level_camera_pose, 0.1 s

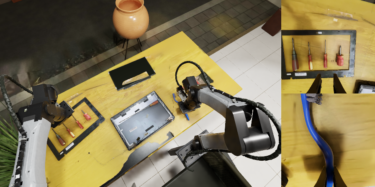R 249 778 245, 1 100 -2, 94 0 34, 13. L -347 647 182, -17 96 24, 71 -5 70, 22. Camera 792, 0 91 41, 100 0 0
R562694311501600498594500534013 L413662295483596524571495570022

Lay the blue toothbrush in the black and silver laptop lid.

R561681310500600498592500539000 L413662296483595524571495570023
